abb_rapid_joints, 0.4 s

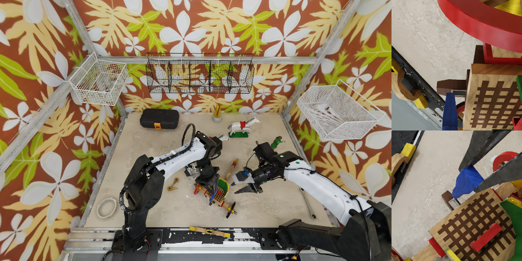R joints 20 76 52 -60 -52 -82, 167 -105 147, -21 76 -62, 97 26 -2, 32. L joints -46 114 95 -82 37 -104, 162 -12 128, -54 -31 -78, 78 -54 -33, 16. Camera -50 65 799, 63 0 -78, 0 -100 0
T_ROB_R: MoveAbsJ [19.8,76.3,52.4,-60.0,-51.7,-82.0], vmax, fine, tool0;
T_ROB_R: g_MoveTo 31.9;
T_ROB_L: MoveAbsJ [-46.4,113.7,95.0,-81.5,36.9,-104.0], vmax, fine, tool0;
T_ROB_L: g_MoveTo 16.4;

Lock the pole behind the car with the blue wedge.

T_ROB_R: g_MoveTo 32.1;
T_ROB_L: MoveAbsJ [-46.4,114.0,95.1,-80.3,37.5,-103.2], vmax, fine, tool0;
T_ROB_L: g_MoveTo 0.0;
